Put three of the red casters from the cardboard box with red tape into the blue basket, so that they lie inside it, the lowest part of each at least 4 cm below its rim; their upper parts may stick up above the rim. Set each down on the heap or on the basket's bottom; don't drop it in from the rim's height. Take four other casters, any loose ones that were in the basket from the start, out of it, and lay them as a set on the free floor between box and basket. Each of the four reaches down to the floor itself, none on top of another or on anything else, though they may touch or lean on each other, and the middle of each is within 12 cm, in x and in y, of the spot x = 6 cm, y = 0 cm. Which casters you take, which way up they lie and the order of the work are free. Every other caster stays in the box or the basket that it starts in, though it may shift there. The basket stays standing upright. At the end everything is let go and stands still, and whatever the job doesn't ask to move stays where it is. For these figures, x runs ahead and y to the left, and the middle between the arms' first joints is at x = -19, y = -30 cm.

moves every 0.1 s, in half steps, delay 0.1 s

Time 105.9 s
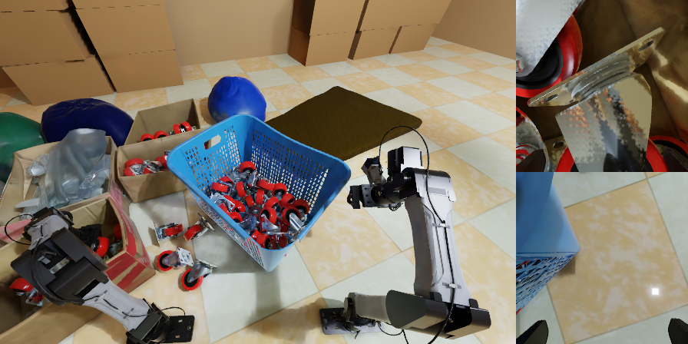C547 R587637345496588547600501506092 L349693326494598517482482597091

L518520503500504494500
L518518503500504494500
L518518503500504494500
L518518503500504494500
L518518503500504494500
L518518503502504494500
L518518503500504494500
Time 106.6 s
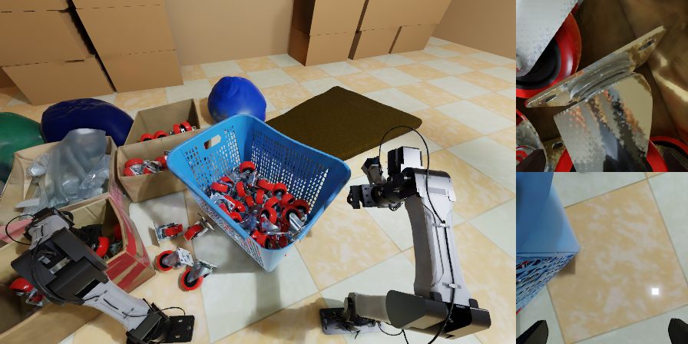C547 R587637345496588547600501506092 L349694326494598517482482597091

L514514503500502494500
L512512503
L510512503
L510512503
L510510503
L510510503
L510510503
L510510503
L510510503
L510510503
L510510503
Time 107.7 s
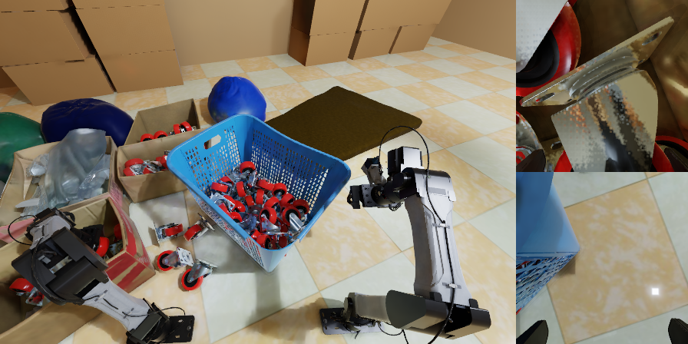C547 R587637345496588547600501506092 L350695326495598517482482597091

L508508501
L506506500
L502504500
L502504500
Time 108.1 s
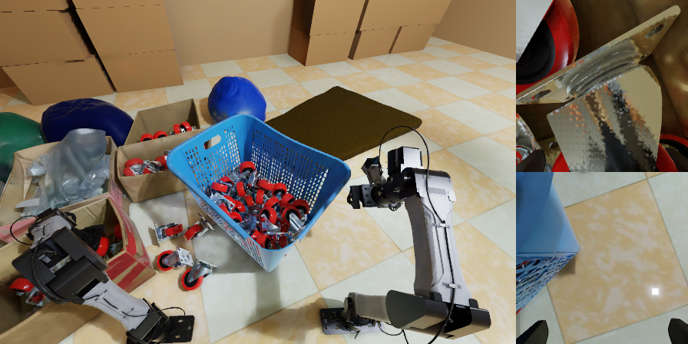C547 R587637345496588547600501506092 L351695327497598517482482597091

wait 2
L502502500500502500460
L502502500500500500460
L500502496500500500460
L500502496500500500460
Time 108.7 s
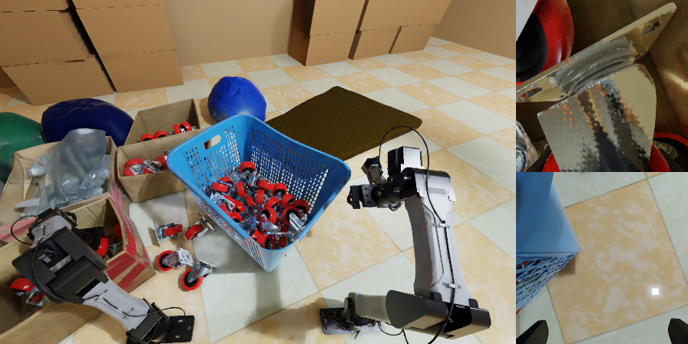C547 R587637345496588547600501506092 L351696327497598519483481597073

L500502496498500500460
L500502494
L500502494
L498484498500500502490
L494464500502500504490
L492432501504500506490
L488400505505500510490
L483360513509502513490
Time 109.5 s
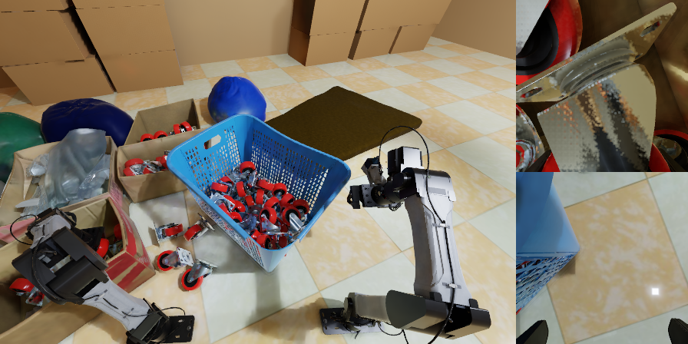C547 R587637345496588547600501506092 L353694326500599515482485597074

L477330518515502517490
L475358520517502521490
L477404516515502521490
L489440507511502515490
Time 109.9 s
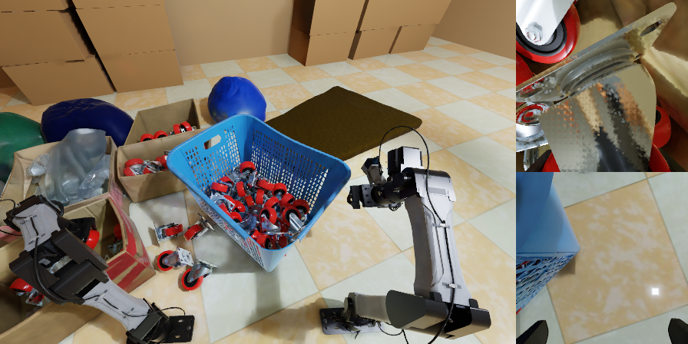C547 R587637345496588547600501506092 L351679327499599516482484597074

L494446506509502513490
L492446505509502513490
L492446505509502513490
L489446507511502515490
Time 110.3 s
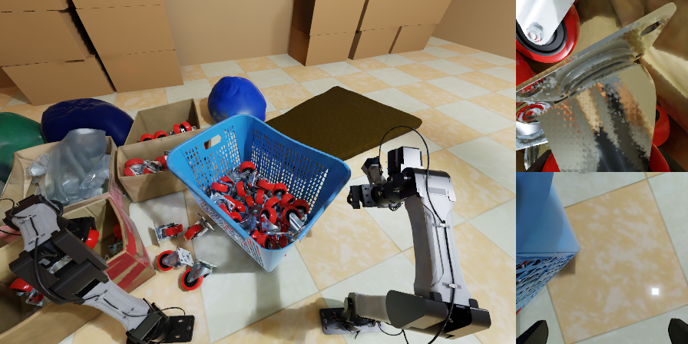C547 R587637345496588547600501506092 L352679327500599516482485597074

L487446507511502515490
L487446507511502515490
L487446507511502515490
L489446507511502515490
L487446507511502515490
L487446507511502515490
L489446507511502515490
L487446507511502515490
L487446507511502515490
L487446507511502515490
L487446507511502515490
L487446507511502515490
L489448507509502513490
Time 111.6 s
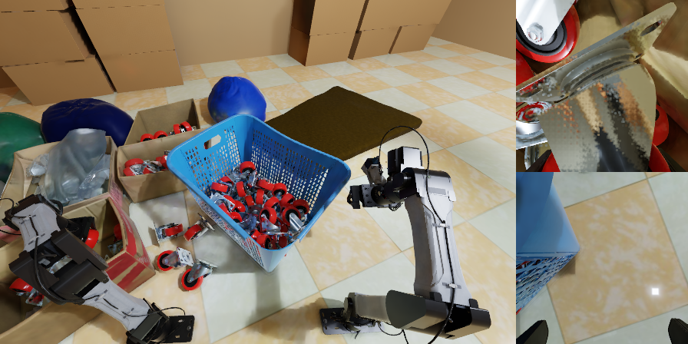C547 R587637345496588547600501506092 L351678327499599516482484597074

L494458504507500511490
L498474500506500506490
L500490498
L500494498
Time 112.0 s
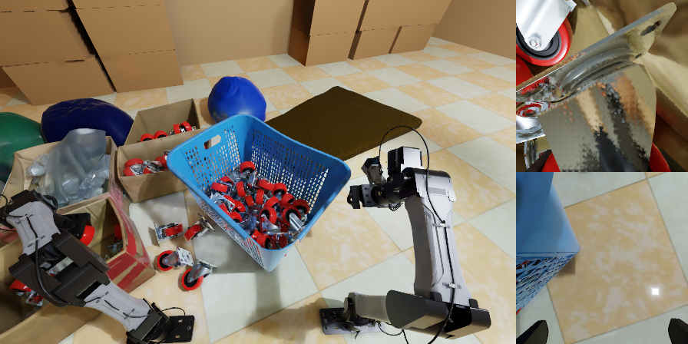C547 R587637345496588547600501506092 L350672328494598520484480596074

L500494498
L520466501506502502490
L540436505512504505490
L564402508520506507490
L575380515525508510490
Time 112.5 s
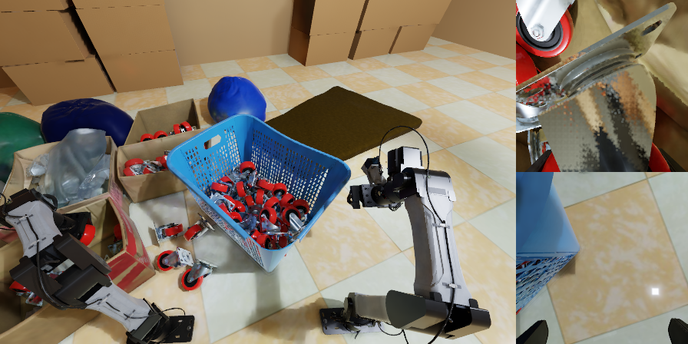C547 R587637345496588547600501506092 L354668327495597522485478596074

L583376518528506508490
L585382518530506506490
L589396516528506502490
L595402517526506498490
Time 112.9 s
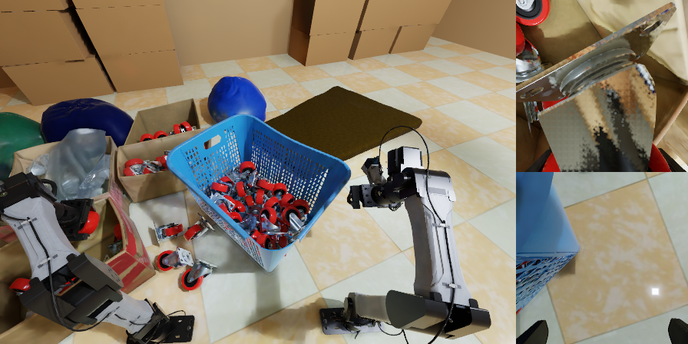C547 R587637345496588547600501506092 L368647329490593535492464593074

L601408519526506496490
L603410521526506494490
L609416524527506490490
L610422526525508488490
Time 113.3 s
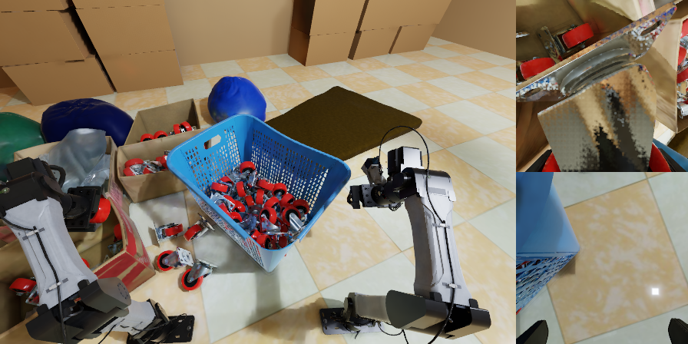C547 R587637345496588547600501506092 L386631331493587548499452588074

L614428528523508484490
L614432528521508481490
L598442527519506481490
L585452522515502483490
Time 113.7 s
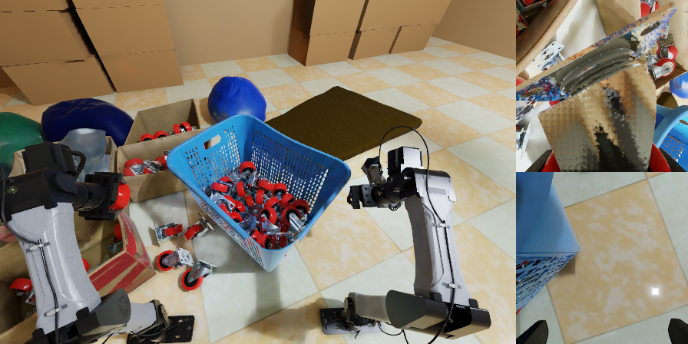C547 R587637345496588547600501506092 L405618335501580560505440580074

L573460521511500485490
L547474517507498488490
L543476519505498488490
L548476523505500490490
